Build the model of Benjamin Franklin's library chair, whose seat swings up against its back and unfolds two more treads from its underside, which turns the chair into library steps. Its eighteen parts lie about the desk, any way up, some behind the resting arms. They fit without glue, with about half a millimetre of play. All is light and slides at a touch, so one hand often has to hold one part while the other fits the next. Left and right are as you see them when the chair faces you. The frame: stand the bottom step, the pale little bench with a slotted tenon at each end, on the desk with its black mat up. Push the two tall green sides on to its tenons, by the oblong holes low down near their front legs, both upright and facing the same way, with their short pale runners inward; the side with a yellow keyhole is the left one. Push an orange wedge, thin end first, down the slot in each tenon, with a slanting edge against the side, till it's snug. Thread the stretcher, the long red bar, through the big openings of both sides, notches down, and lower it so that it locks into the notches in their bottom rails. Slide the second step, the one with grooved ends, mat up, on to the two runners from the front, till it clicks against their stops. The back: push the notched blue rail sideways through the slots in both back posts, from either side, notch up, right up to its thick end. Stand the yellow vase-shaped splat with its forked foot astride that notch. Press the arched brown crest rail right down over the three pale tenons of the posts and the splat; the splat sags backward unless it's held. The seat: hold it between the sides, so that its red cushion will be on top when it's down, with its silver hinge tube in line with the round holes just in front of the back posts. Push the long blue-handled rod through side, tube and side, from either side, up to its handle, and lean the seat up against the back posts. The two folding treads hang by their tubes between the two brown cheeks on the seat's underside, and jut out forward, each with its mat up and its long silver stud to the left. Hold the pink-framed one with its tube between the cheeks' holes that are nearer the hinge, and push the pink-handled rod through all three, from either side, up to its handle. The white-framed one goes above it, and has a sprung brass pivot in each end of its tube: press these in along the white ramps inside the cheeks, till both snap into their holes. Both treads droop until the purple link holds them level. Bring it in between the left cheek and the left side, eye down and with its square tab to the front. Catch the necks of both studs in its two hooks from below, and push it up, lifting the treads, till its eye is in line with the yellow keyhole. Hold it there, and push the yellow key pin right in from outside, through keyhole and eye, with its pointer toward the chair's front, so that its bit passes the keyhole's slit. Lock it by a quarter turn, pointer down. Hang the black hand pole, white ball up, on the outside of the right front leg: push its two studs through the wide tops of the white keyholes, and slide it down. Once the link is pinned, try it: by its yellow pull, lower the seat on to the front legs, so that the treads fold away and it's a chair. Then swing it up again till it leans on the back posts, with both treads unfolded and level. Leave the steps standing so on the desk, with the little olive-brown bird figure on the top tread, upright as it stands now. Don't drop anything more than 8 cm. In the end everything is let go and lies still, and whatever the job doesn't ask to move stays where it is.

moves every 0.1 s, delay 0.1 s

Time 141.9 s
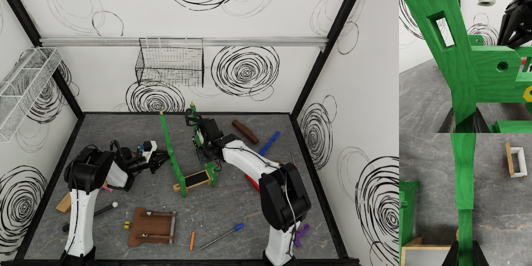C550 R509698384483587546592497539014 L474706392593501538538498407022

L499499503
L499498503
L499500501
L500501500499500500490
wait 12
R499498501 L499502500
R500497503 L498503500
R500496503 L498503500
R500496504 L498504500
R500496503500499500526 L497504500500500500526
R500496503501499500526 L497504500500500500526
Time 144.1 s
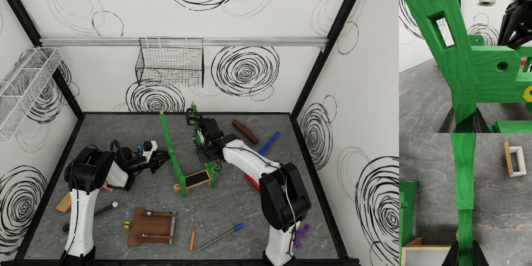C550 R510698384483587546593498538016 L474706393592501538538497408023

R500496505502499499521 L497504499501500500522
R501492511505499499500 L498507493
R501491514507499498500 L499508491500504501500
R501490515508499498500 L499509490500504502500
R503484513508500498500 L495510488500505502500
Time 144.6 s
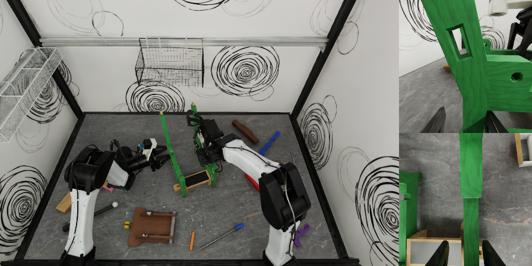C550 R509699381482590540592502538039 L473705395591500542542498409047

R504478510508500498500 L492510486500505502500
R505471507508500498500 L486510483500505502500
R505464506510499499500 L482510480500505502500
R504459507511499499500 L479509479500505502500
R503457509513499500500 L480505480501506501500
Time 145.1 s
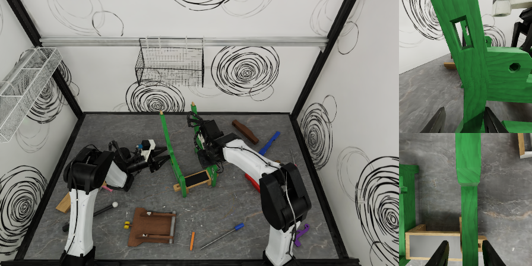C550 R511699378484592537593501538039 L471706394590501543543496410047

R512458510512496500500 L485502480502507501500
R521461510510493500500 L489501480503507501500
R535459506509487501500 L488491477503507503500
R547457503509483502500 L486480474503507504500
R560457497510481503500 L480464466505507506500
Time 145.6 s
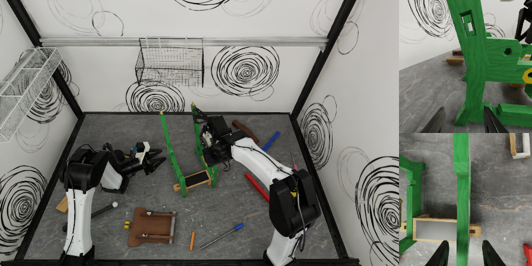C550 R517691376479591535591505542039 L466707392590502544544495410047

R566461488509478503500 L476453460506507507500
R570470480510480503500 L483454450500508507487
R570476476511481504500 L492461444493509507487
R566480469513483504500 L516474449478510505492
R563479467516484505500 L534486456465510502500
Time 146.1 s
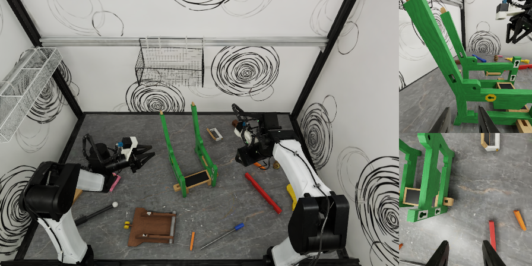C550 R546682369466588534585513551039 L459683381590505544544502410034

R554478464520485505500 L549496459454509502500
R548477463523487504500 L553499460448507503500
R537477465526488502500 L546495453446502506500
R530477468527490500500 L540491445447500508500
R521479474526491498500 L531492433447498512500
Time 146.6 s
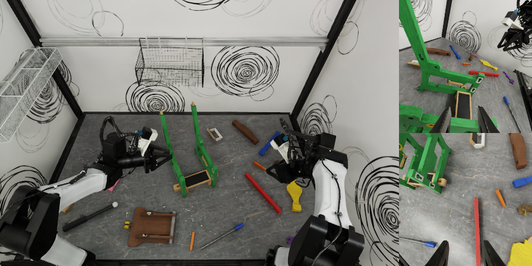C550 R569677354455577546583515554039 L481672367593524529536463415034

R516481478524493496500 L524493427449497515500
R511484484521493495500 L521503423449498521500
R509486488518494494500 L520511421450500525500
R505489494514494493500 L525527424452504532500
R503493497511495493500 L528540427453506537500
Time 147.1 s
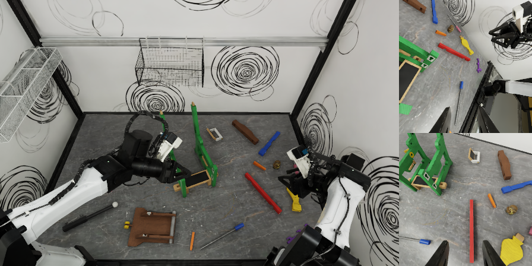C550 R575672346453565560582507557039 L498663341586550509546432443034

R502494499509496492500 L525556432457506543500
R504495500507497492500 L516562434460505547500
R505495500507497492500 L497567451466500549500
R505496501506497492500 L485569469471495550500
R505496501506498492500 L470572484475491549500
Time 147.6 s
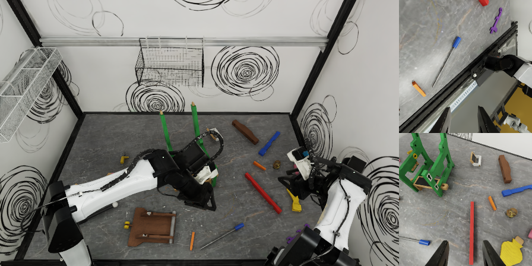C550 R574672346452563561581506559039 L514681320551582476575443466034

R506496501506498493500 L463570493478490548500
R506496501506498493500 L460559493481491544500
R506496501506498493500 L461549492483492539500
R506496501506498492500 L464539488485494531500
R506496501506498492500 L466534483487495525500
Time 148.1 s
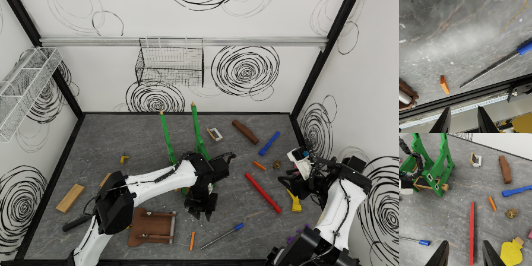C550 R574671346451563561581505559039 L508706321509594466597485483034

R505496501505498493500 L473525481489497516500
R505497501505498493500 L479520480490498511500
R505497501505498494500 L482515482490499508500
R505497501505499494500 L486510484490499505500
R505497501504499494500 L487507486490499505500
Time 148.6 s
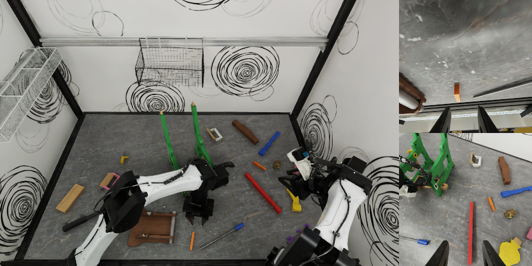C550 R574671346452562561580504559039 L503714320498593464599497487034

R504497501504499494500 L486506486490499505500
R504497501504499494500 L486505485490499505500
R504497501504499494500 L486505485490500505500
R504497501504499494500 L486505485490500505500
R504497501504499494500 L486505486490500505500
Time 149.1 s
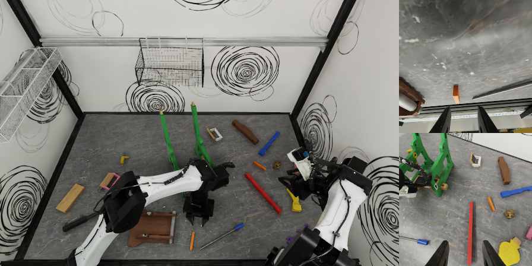C550 R574671346452562562580503559039 L503714320498593464599497487034

R504498500503499495500 L486504486490500505500
R504499501502499496500 L486505486490500505500
R504501501501499497500 L486505486490500505500
R503501501 L486505486490500505500
R503501501 L486504486490500505500
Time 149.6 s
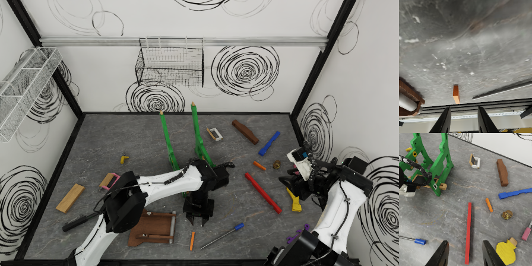C550 R574670346453562563580499560039 L503714320498593464599497487034

R503501501 L486504486490500505500
R503501501 L486504486490500505500
R503501501 L487504486490500505500
R503501501 L487504486490500505500
R503501501 L488504486491500505500
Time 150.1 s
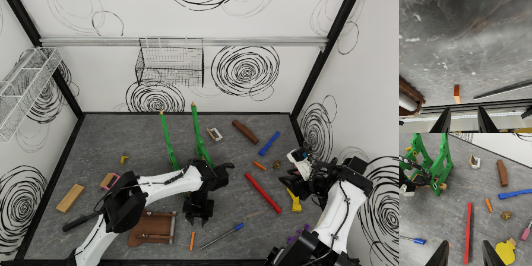C550 R575670346453562563579498561039 L503715319497593464599498487034

R503501501 L488503486491500504500
R502501500 L488503486491500504500
R502501500 L488503487491500504500
L490502487491500504500
L490502487491500504500
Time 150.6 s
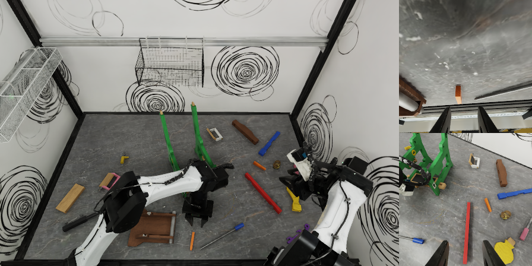C550 R575671346454562563579498561039 L502715319497593463599498487034

L490502487491500504500
L490502488491500503500
L490502488491500504500
L491502488492500503500
L491502490493500503500
L492501491493500502500
L493501491494500502500
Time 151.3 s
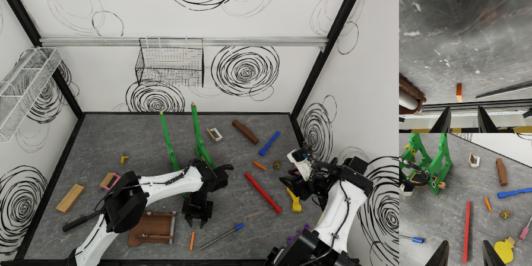C550 R575671346454563563579498561039 L502715318496592461599499488034

L492501491494500502500
L492501491494501502500
L493501491494500502500
L493500492494500502500
L493500492494500502500
L493500492494500502500
L493501492494500502500
L493500492494500502500
L494501493495501502500
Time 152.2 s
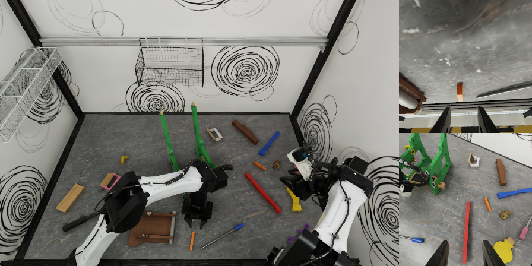C550 R575671346454563563579497561039 L501715317496592460599500488034

L494501494495501502500
L494501495496500502500
L495501495496500501500
L495501495496500501500
L495501495496500501500
L496501496496500501500
L496501496496500501500
L496501496497500501500
L496501496497500501500
L496501496497500501500
L496501496497500501500
L496501496497500501500
L496501496497500501500
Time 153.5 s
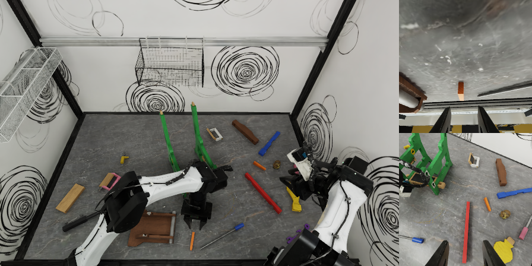C550 R575671346454563563579497561039 L501715316495591459599500487034

L497500497
L497500499
L498499500
L498500500
L498500500
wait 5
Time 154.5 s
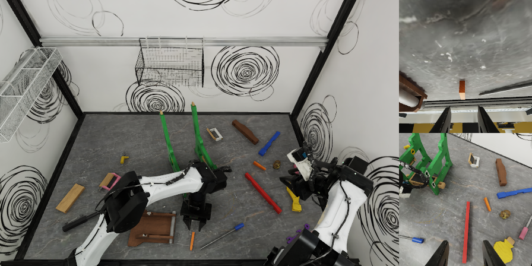C550 R575671346454563563579497561039 L500715316494590457599500487034

hold
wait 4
L500503499
L499507497
L498512495
L500514495
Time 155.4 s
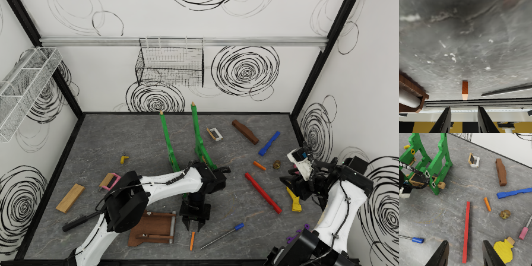C550 R575671346454563563579497561039 L499717315493589456599502487034

L503512497
L506509498502500497500
L507508497502500497500
L507508496502500497500
L506507496
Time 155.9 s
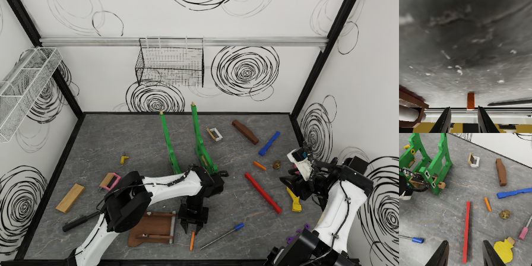C550 R575671346454563563579497561039 L497721314492589455599502487034

L506506497
L507505496
L506504497
L506502497
L506501499
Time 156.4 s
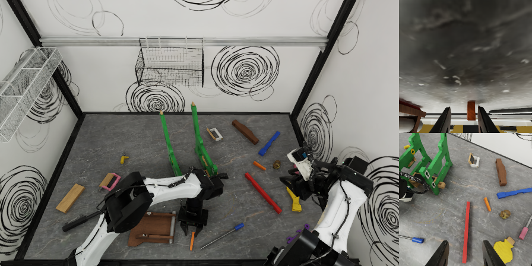C550 R575671346454563563579497561039 L497723313492589455599502487034

L506500499
L506500499
L505500499
L505500499
L505500498
L505500498
L505500498
L505499498
L505499498
L504499499
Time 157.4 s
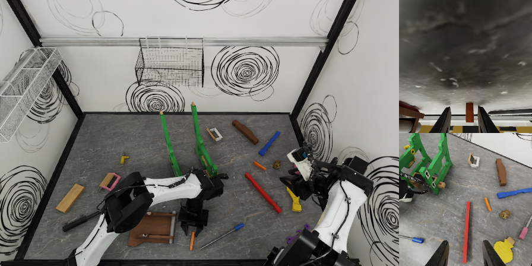C550 R575671346454563563579497561039 L498724313493589455599502487034

L504499500
L503499500
L503499500
L503499500
L503499499
L503499499
L503499499
L503498500
L503498500
L503498500
L503498500
L503498500
L503498500
L503498500
L503498500
L502498500
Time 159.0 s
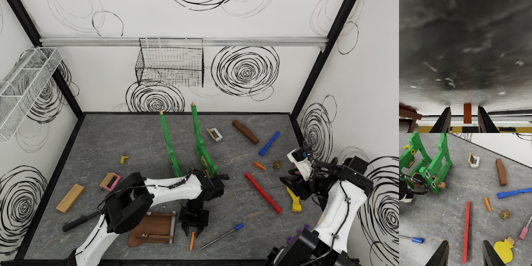C550 R575671346454563563579497561039 L498724313493589456599501488034

L502498501
L501498501
L501498501
L501498501
L501498501
L501498501
L501498501
L500498501
L500498501
L501498501
L501498500
L501498500
L500498501
L500498501
L500498501
L500498500
L500498500
L500498500
L500498500
L500498500
L500498500
L500498500
L500498500500500500466
L500498500500500500466
L500498500500500500486
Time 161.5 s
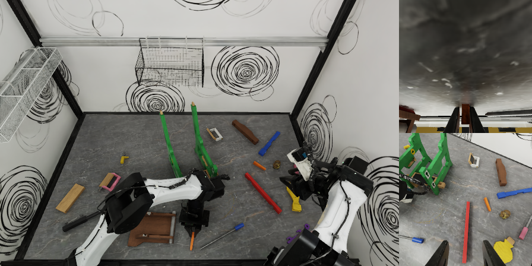C550 R575671346454563563579497561039 L498724312494590456599501488010

L500498500500500500493
L500498500500500500493
L500498500500500500493
hold
L500498500
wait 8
L501488501
L501476501
R491506502500496498500 L494460494507506495493
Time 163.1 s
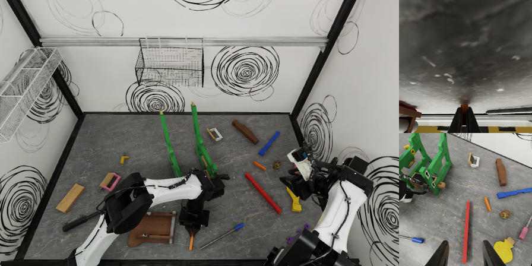C550 R575671346454563563579497561039 L498723312493589456599501488007

R482512504499491496500 L486450487514512491493
R467522506499484492500 L469448484521518484493
R457531505499479489500 L460453489525522478493
R447538503500475485500 L451471512524519469493
R443541501503473482500 L451484534523517462493
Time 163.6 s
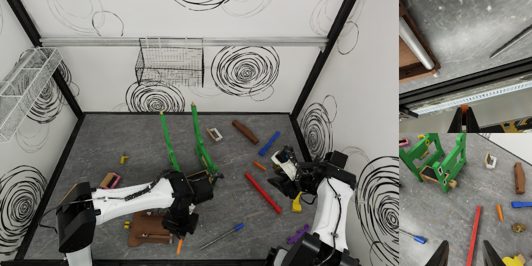C550 R564677347446566552566494575039 L488700304506596472595485471007

R439542498506471481500 L459499549525515459493
R440542496509471481500 L471504552528517458493
R441541496513473483500 L499505555534522461493
R441540497516474485500 L519502562539524464493
R445536502517478489500 L536497567541524469493
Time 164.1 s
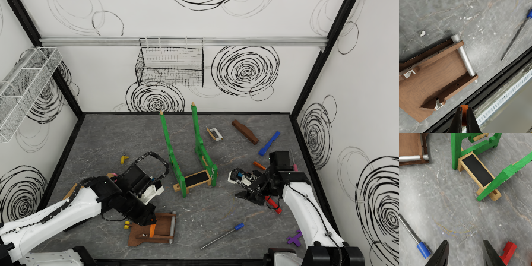C550 R536694341441575528522481596039 L467699319546589496578458455007

R447532508519481492500 L540492569542522472493
R453530511517485495500 L538489564540519477493
R456527510516488498500 L533489557537516481493
R463519509515491500500 L526489547532513485493
R467515507514493501500 L521489541529510487493
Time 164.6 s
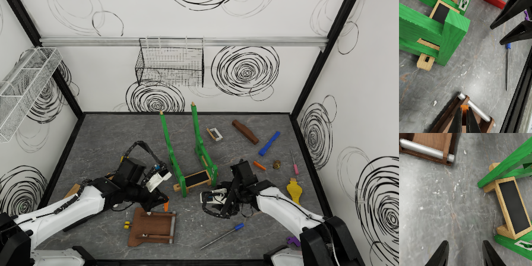C550 R516708338440577521490467594039 L477698338568571516555464425007

R474510506512495502500 L516491534525508489493
R480508504509497502500 L513493529521507491493
R488504505507499501500 L511495525519506492493
R493502505505501501500 L510495523518505493493
R497502504503501500500 L508496521517505494493
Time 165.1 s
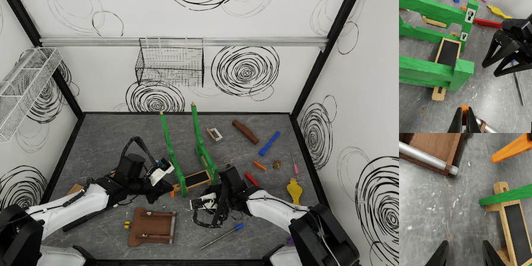C550 R508711339437574523483457589039 L481696347576560525547476415007

R498503502 L507496521516505494493
R499504501 L506497521516504494493
R499504501 L506498520516504495493
R499503501 L506498519516504495493
R499503501 L506496519516504495493
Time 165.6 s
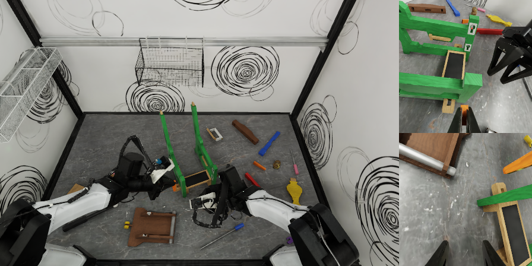C550 R508711339436573524483457588039 L482694352579554529543485411007

R499503501 L505499518515504495493
R499503501 L504501516514503496493
R499503501 L504507513512503496493
R499503501 L504510511510502497493
R500503500 L504513510508502497493
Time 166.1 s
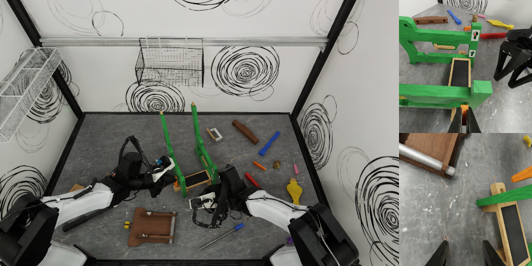C550 R507711340437573525483456588039 L483695355581549532541493409007

R500502500 L504513509508502497493
L503508508508502497493
L503503507507501497493
R500502499 L503499507507501497493
R500502499 L502499507506501497493
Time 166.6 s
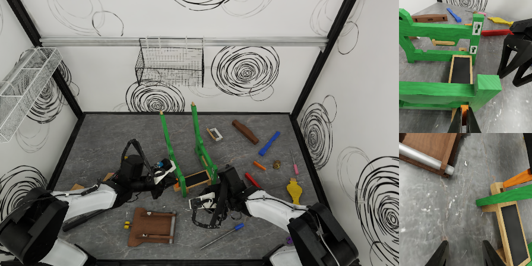C550 R507711340437573525483455588039 L483699356581548533540494409007

L502501506506501498493
L502501506506501498493
L502501506505501498493
L502501506505501498493
L501502506505501498493
L501502506505501498493
L501502506505501498493
L502502506505501498493
L502502506505501498493
L501501505505501498493
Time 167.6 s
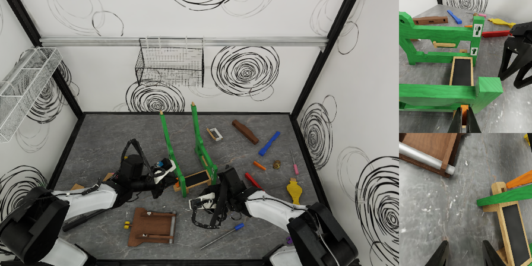C550 R507712340437573525484456588039 L484699357582547533540495408007

L501499504505501498493
L501499504505501498493
L501499504505501498493
L501499504505501498493
L501499505505501498493
L501499505504501498493
L501499505504501498493
L501499505504500498493
L501499505504500498493
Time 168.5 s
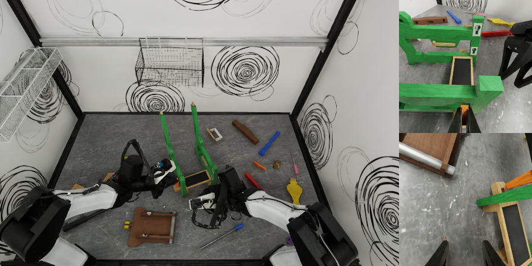C550 R507712340437573525484456588039 L484699357582547533539495408007

L501499505504500499493
L501499505504500498493
L501500506504501499493
L500500507504502500493
L500500507504502500493
L501500507504502500493
L503498506504502499493
L503496507504501499493
L503495507504501498493
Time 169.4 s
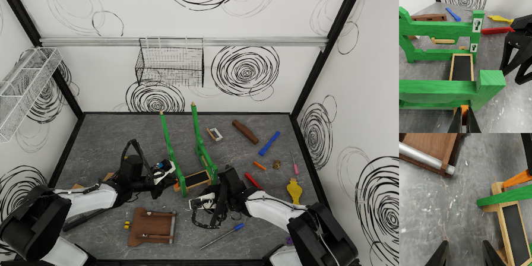C550 R507712340437573525484456588039 L483701356582548532539496408007

L503495508504501498493
L503495508505501498493
L503495508505501498493
L503495508505501498493
L503495508504501498493
L503495508504501498493
L503494508504500498493
L503493507505500498493
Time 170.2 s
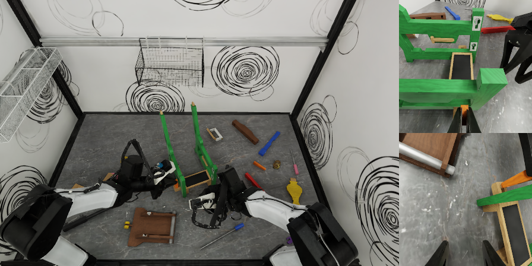C550 R507712340437573525484456588039 L483701356582549531538495408007

L503493507505500498493
L503493507505500498493
L503493507505500498493
L503493507505500498493
L503494506504500498493
L502496505
L501497504
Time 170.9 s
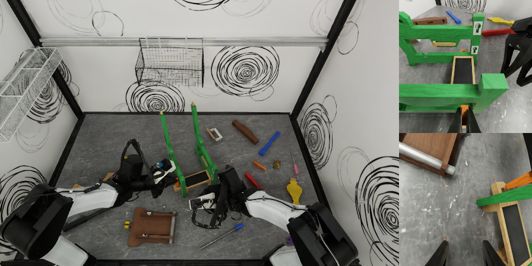C550 R507712340437573525484456588039 L483700358582546533538498407007

L501498502
L501499502
hold
hold
hold
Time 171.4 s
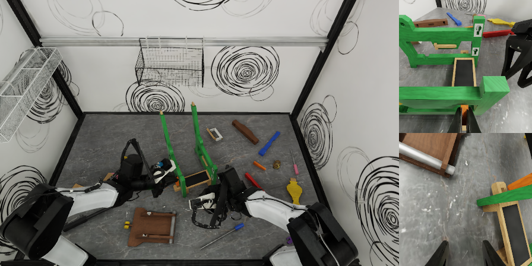C550 R507712340437573525484456588039 L484700358583546533538498407007

L500501502
L500502502
L500502501
hold
hold
hold
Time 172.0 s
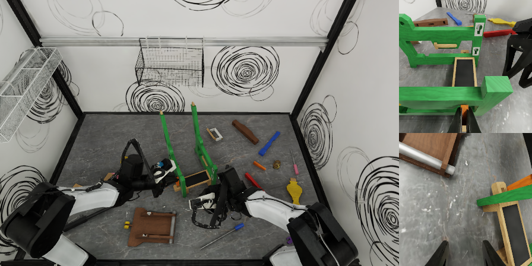C550 R507712340437573525484456588039 L484700358583546533538498407007

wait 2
L499502500
L499504500
L499505499
L499504499
L499503498
L499503498
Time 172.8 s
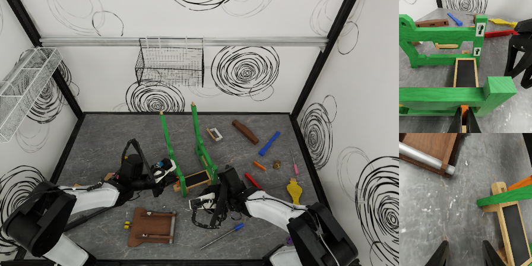C550 R507712340437573525484456588039 L484700359583545534538499408007

L499503497
L499503497
L499503497
L499503497
L499503497
L499503497
L499503497
L499503497
L499503498
L499502498
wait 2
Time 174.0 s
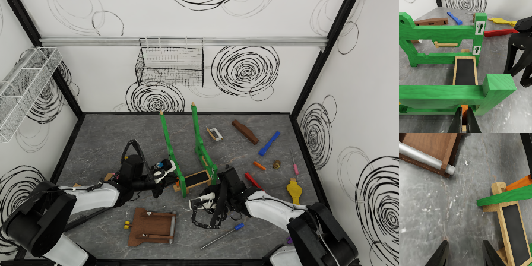C550 R507712340437573525484456588039 L484701358583546533538499408007

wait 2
L500501500
L500502500
L500504500
L501505500
L501507501
L501507501
L501506501
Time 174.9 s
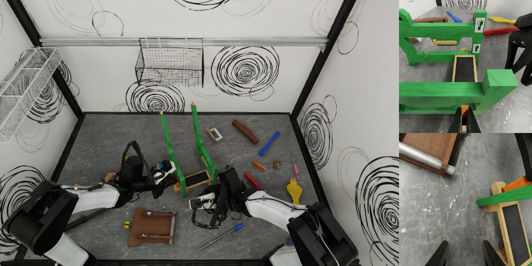C550 R507712340437573525484456588039 L484702358583545533538499407007

L501506500
L501507501
L501508500
L501510501
L501510501
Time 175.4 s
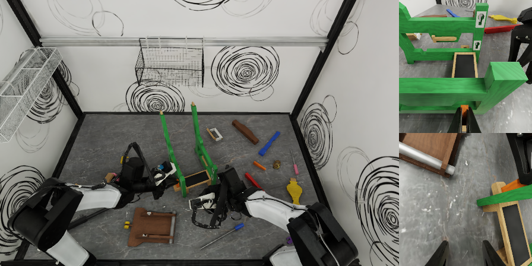C550 R507712340437573525484456588039 L484705358583545533538498407007

L502510500
L502509500
L502510500
L502510500
L501511499498500501493
